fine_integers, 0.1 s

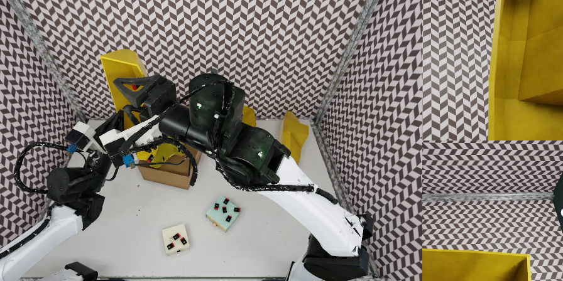R 221 94 586, 49 87 5, -2 -5 100, 58. L 308 165 460, 69 -39 60, -44 -90 -8, 3. Camera -117 -60 870, 64 1 -77, 0 -100 0
22090,9392,58608,4952,18753,19815,5810,30784,16505,46017,11969,-3811,24718,283

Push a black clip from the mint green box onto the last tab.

23074,8585,59330,5216,18177,19770,9415,29902,16811,46966,11413,-3814,24994,0
